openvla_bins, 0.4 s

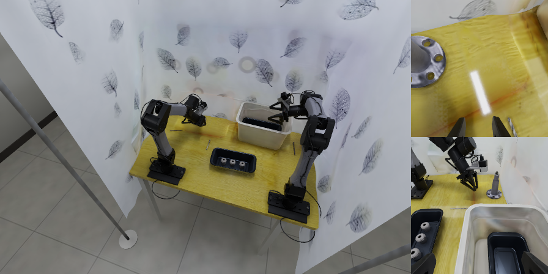R 356 -133 1129, -90 2 44, 30 -71 64, 92. L -18 -88 1319, 47 26 84, 79 31 -53, 30. Camera 998, 0 -68 -73

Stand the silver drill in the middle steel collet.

128 128 128 128 128 128 255 144 156 119 83 96 139 80
